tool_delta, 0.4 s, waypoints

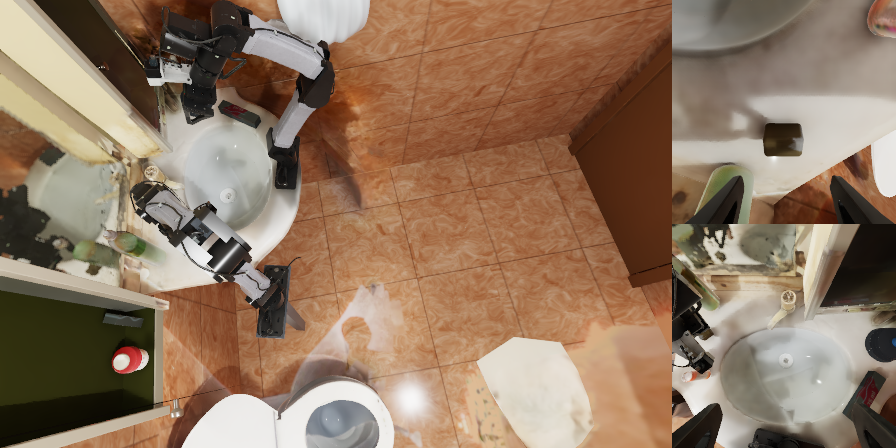R -355 711 581, -58 81 -11, -18 1 98, 92. L -430 987 310, -10 98 -14, 75 -1 -66, 65. Camera 1058, 0 94 35, 100 0 0

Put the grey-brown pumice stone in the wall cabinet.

R500500500500500500499 L496493544502500501502
